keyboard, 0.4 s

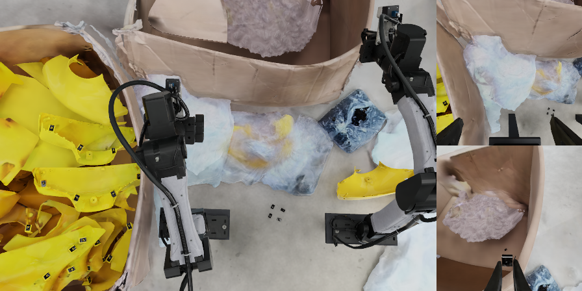R 408 949 471, -14 59 79, 99 5 13, 11. L -103 886 213, 3 88 48, 100 -1 -3, 92. Camera 1504, 0 99 17, 100 0 0

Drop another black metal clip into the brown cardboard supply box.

R> a22 f6 w24 q2 l1 x4
